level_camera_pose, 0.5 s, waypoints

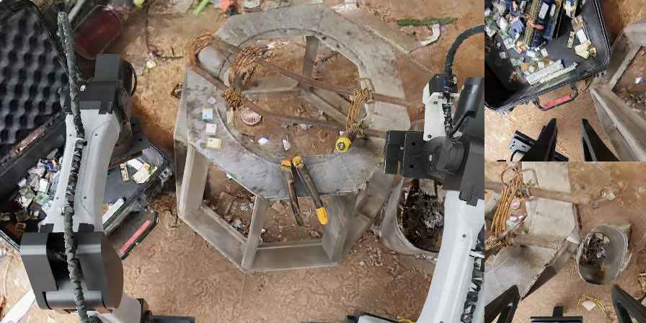R 276 686 310, 2 88 48, 100 1 -6, 93. L -229 831 363, -14 99 6, 88 9 46, 26. Camera 1096, 0 92 39, 100 0 0
R569672328502588548600501494093 L443708341486599506588509546026

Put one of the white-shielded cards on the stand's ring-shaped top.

R569672327 L417755343477596483564528572025
